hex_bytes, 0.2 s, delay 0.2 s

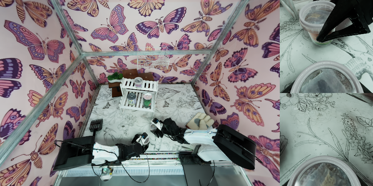R 107 756 257, -67 63 38, 51 2 86, 69. L 32 756 169, 61 55 56, 67 0 -74, 69. Camera 803, -1 77 64, 100 1 0

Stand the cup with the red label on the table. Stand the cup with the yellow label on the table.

8018078038067F680967A7FD7FC7FC7F97F9802681
